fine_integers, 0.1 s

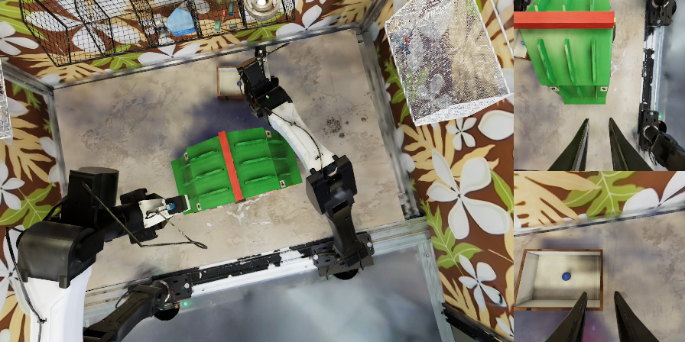R 588 -156 76, 60 -10 -80, -18 -98 0, 35. L 252 137 283, 3 -42 -90, -100 -6 -1, 27. Camera 248 -70 867, 8 -2 -100, -21 -98 0
58835,-15623,7607,29146,-2587,9833,3469,25222,13696,28285,20403,-19303,4649,2733

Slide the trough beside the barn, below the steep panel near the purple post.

59472,-15994,6294,29174,-2577,9800,3494,25209,13683,28287,20396,-19294,4634,2808
